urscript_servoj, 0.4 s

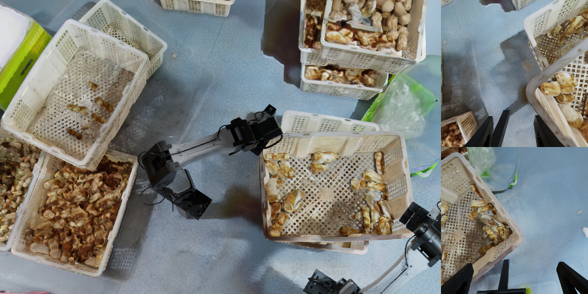R joints -13 77 98 -84 -5 -11, 279 -362 679, 46 -2 -89, -3 -100 1, 94. L joints -34 77 66 -62 -16 -28, 261 192 538, 38 8 -92, -4 -99 -10, 46. Camera -241 -17 2209, 24 16 -96, 56 -83 0
servoj([-0.2345, 1.3519, 1.7104, -1.4577, -0.0847, -0.1900]) # right
rq_move(1) # right
servoj([-0.5863, 1.3502, 1.1565, -1.0905, -0.2776, -0.4953]) # left
rq_move(130) # left

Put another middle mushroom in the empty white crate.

rq_move(0) # right
servoj([-0.7454, 1.5049, 1.2634, -1.0218, -0.2947, -0.4946]) # left
rq_move(129) # left
